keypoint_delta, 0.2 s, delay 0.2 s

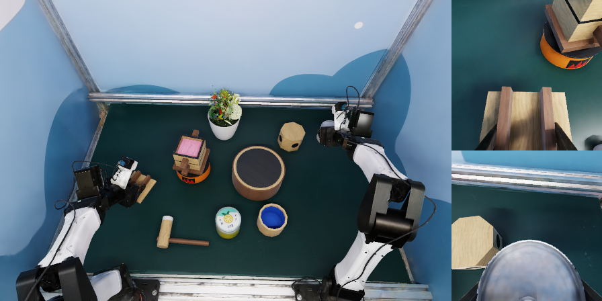R 392 758 600, -6 65 75, 100 -2 9, 73. L -298 793 399, 33 68 66, 90 -1 -43, 50. Camera 901, 1 83 56, 100 -1 0

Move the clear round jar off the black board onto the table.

R518540533537493507454496500 L494555483472494519549493485
